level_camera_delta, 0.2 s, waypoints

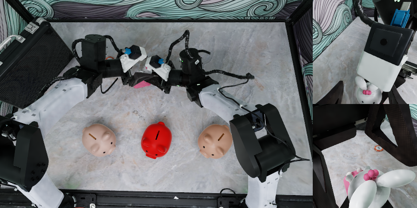R -48 677 313, -90 36 25, 28 4 96, 28. L -50 623 321, 86 42 29, 29 5 -95, 67. Camera 758, -2 96 29, 100 2 0

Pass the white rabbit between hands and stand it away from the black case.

R498493500504499500495 L486499490493499500501
